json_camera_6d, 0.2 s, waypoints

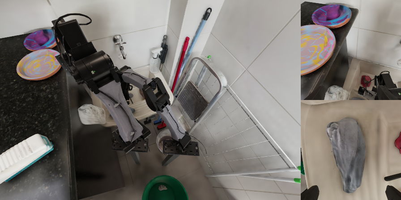R -187 16 906, -24 70 67, -23 -71 66, 88. L -260 -153 489, -56 -34 76, 78 -53 33, 69. Camera 1055, 2 -51 -86
{"right": {"position": [-0.187, 0.016, 0.906], "rotation": [-0.943, -0.004, -0.332, -0.230, -0.711, 0.664], "gripper": 0.088}, "left": {"position": [-0.260, -0.153, 0.489], "rotation": [-0.286, -0.776, -0.563, 0.779, -0.530, 0.334], "gripper": 0.069}}

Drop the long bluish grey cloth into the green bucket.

{"right": {"position": [-0.196, 0.027, 0.913], "rotation": [-0.934, -0.003, -0.358, -0.259, -0.684, 0.681], "gripper": 0.087}, "left": {"position": [-0.260, -0.153, 0.489], "rotation": [-0.285, -0.776, -0.563, 0.780, -0.529, 0.335], "gripper": 0.069}}
